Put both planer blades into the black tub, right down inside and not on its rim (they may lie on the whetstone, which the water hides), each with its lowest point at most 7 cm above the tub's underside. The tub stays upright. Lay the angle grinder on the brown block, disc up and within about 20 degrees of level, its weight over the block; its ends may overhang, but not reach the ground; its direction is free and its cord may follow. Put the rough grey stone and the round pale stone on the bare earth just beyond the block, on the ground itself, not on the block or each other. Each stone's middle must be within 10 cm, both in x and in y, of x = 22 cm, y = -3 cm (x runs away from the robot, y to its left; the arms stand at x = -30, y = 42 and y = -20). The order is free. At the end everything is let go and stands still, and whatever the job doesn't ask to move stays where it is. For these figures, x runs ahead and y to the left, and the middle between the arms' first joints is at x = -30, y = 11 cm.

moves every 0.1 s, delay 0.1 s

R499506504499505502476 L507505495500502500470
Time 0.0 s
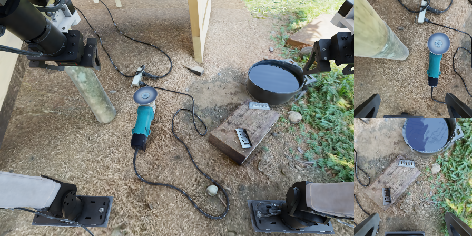C552 R589567336502590544600501495092 L437567345500588547600501496092

R499512508499511503476 L514511491500503500470
R498521513498518505487 L523518484500505500484
R498527517498523506500 L526518481502505499500
R500529521498527506500 L526516481504504499500
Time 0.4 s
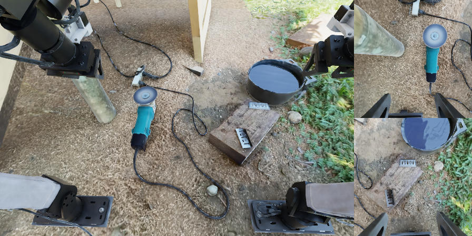C552 R587571338501591542599505486069 L442573341503590542599502489063

R501528522499530506500 L525515483505503499500
R502527523499531506500 L526516484505502499500
R503527523499532505500 L526517485504502499500
R503528522499532505500 L526517485504501499500
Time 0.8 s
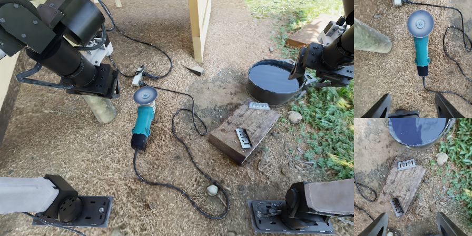C552 R586580343505593537591511461069 L453581333507591541598502479063

R502529521499532505500 L526516486505501499500
R502529520499532505500 L526517486505501499500
R501528520499531505500 L526517486505501498500
R501529520499531505500 L526517486505501498500
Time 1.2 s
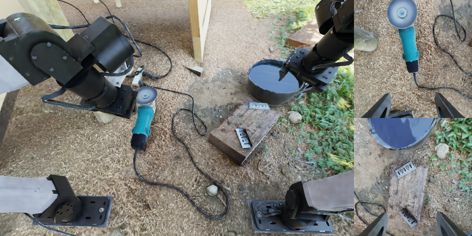C552 R585589349508594532576515436069 L463589326509591540596503471063

R501530519498531505500 L526517486505502498500
R501530518498531505500 L527518487504502498500
R501531517497531505500 L528520488504502498500
R500530517497531505500 L529522488503502499500
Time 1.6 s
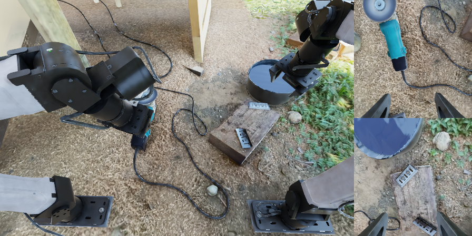C552 R584598356510596527553518417069 L472596319514591539593502464063

R500530517497531505500 L530523487503502500500
R499528518498530505500 L531523487503502499500
R499525520499530505500 L531523486503502499500
R499522521500530505500 L530523486503503499500
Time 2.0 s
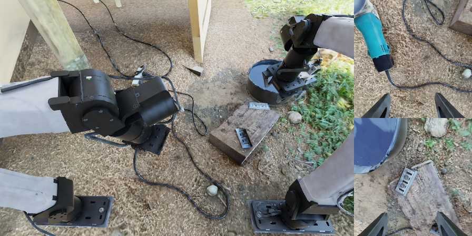C552 R584610360510598518526515405069 L482604312516591537590502457063

R498521522500530505500 L530523486503503499500
R497519519499527505500 L531523486503503499500
R496518517499524505500 L531524486503503499500
R496511511499517503500 L531524486503503499500
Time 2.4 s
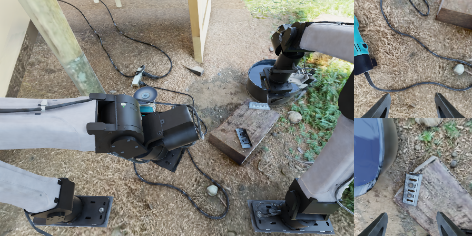C552 R584618366509599514498515401069 L492612305519592535587501450063

R496504506499510502500 L531524486503504499500
R496499503500505501500 L531524486503504499500
R497498502 L532524485503504499500
R497499500 L533523485503504498500
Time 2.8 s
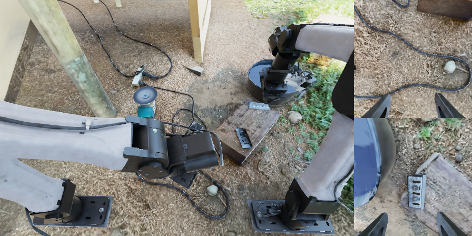C552 R584620368509599514487515402069 L501621298521592533583502444063

R497499500 L534519486503504497500
R497499500 L528509492503502496500
R498500499 L528504494503502496500
R499502496 L527502494503502496500
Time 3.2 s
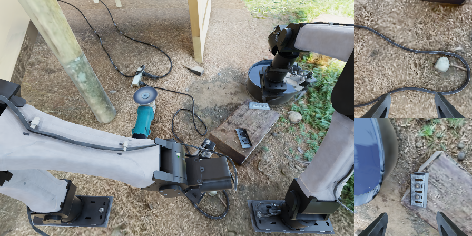C552 R583619369509598515486517402069 L508630293521593532579503438063

R500503495497500501500 L526503493502502496500
R500502495 L522505494502502497500
R500502495 L516501497502501498500
R500500497 L516499498502500498500
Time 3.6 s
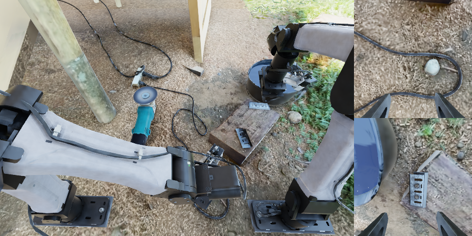C552 R583620369509599514486515402069 L513633290523592531577502436063

L515499497502501498500
L515500497502501498500
L514501497
L514501497
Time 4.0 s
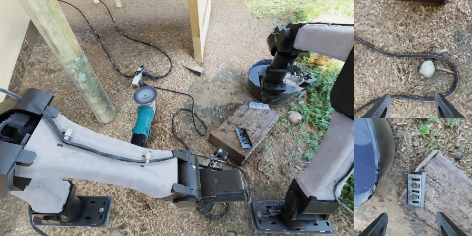C552 R582620368509599513486514402069 L515634289524592531576502435063

L514500497502501498500
L512499498
L510498499
L509497500
